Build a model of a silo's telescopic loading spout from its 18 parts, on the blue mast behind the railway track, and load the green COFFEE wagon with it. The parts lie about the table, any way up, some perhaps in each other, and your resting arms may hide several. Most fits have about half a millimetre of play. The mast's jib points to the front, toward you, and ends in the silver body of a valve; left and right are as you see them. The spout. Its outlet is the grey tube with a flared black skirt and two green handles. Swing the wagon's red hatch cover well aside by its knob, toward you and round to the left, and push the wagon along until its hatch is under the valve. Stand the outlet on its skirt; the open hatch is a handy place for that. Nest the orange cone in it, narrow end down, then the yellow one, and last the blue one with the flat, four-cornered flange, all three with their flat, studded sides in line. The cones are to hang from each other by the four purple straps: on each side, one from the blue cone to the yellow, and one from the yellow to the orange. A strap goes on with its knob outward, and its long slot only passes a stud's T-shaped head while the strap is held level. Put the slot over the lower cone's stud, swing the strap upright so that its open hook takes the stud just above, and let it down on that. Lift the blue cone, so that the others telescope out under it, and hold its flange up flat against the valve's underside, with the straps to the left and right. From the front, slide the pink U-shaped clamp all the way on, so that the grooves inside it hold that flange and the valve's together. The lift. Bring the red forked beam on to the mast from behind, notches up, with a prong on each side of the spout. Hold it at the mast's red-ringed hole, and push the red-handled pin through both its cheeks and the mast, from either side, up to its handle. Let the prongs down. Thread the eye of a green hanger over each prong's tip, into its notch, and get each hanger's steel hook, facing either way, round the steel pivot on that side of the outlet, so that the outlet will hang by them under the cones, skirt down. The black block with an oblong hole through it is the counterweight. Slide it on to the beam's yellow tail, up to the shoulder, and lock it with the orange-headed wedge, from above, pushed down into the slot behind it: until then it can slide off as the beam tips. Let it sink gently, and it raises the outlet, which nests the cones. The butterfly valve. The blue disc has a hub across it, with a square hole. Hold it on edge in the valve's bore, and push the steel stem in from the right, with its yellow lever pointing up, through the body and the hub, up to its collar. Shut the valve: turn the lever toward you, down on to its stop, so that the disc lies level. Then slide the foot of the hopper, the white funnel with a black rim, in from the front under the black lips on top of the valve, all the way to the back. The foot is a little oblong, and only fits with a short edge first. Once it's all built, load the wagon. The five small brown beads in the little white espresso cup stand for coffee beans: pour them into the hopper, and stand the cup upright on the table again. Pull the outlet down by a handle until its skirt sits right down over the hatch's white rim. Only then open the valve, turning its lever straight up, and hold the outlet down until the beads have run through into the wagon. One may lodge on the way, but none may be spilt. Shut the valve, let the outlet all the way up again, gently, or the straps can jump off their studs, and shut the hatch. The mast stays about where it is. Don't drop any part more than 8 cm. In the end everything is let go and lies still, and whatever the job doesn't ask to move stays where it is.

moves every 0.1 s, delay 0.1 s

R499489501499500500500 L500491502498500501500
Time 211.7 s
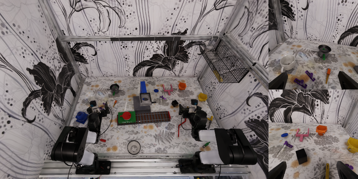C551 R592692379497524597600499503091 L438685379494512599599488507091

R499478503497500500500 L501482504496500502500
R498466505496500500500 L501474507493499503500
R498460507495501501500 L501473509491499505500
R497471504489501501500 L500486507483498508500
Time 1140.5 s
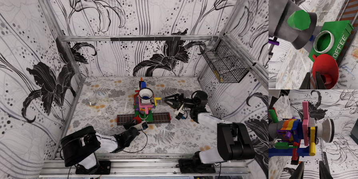C551 R545656367402501519499400499028 L501699354528538588547575453009

L504509497501493512500
L503509497501493512500
L503510497500493513500
L504510497500493513500
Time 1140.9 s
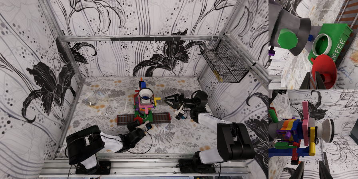C551 R545656367402501519499400499028 L505699353521538590544578457009

L505510498501493513500
L505510498501493514500
L505510498501493515500
L505511498501493515500
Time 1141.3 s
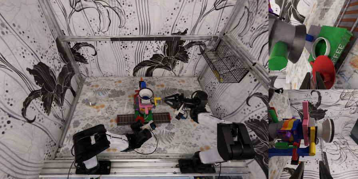C551 R545656367402501519499400499028 L509699354513538592542582461009

L505511498501493516500
L506511500501492516500
L507512500500493517500
L507512501500493518500
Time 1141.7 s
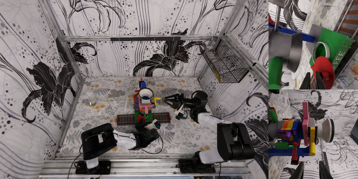C551 R545656367402501519499400499028 L513698355503536593537586466009

L507513501500493519500
L505513503500492520500
L503513506501492520500
L499513507501492521500
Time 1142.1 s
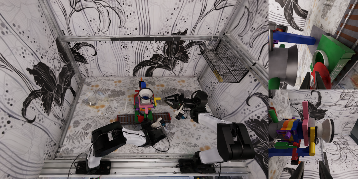C551 R545656367402501519499400499028 L519699358493535593531590469009

L496509509502492520500
L494505506503493517500
L492502507503494515500
L490502508504494515500
